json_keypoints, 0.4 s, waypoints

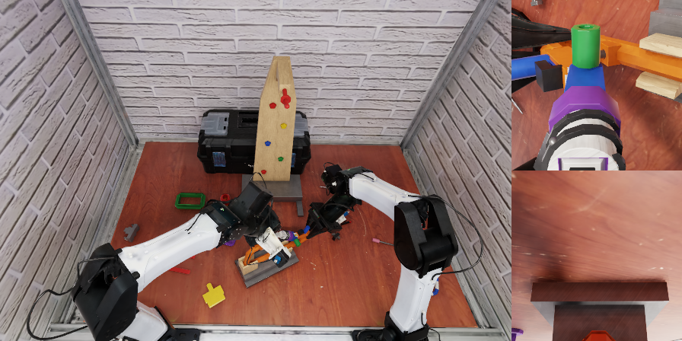R 291 -108 74, -27 54 -80, -89 -45 0, 16. L 264 3 158, 32 -55 -77, -36 68 -64, 20. Camera -116 65 887, 63 -1 -78, 1 -100 1
{"right": {"points": [324.1, -172.5, 169.7, 307.4, -99.9, 73.9, 275.3, -116.1, 74.0]}, "left": {"points": [225.7, 69.6, 250.4, 256.4, 16.8, 145.2, 270.8, -10.3, 170.5]}}

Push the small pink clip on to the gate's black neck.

{"right": {"points": [325.6, -174.7, 169.7, 302.8, -105.9, 73.6, 284.9, -114.9, 73.5]}, "left": {"points": [222.6, 69.8, 256.6, 256.0, 13.3, 154.7, 267.8, -9.4, 176.8]}}
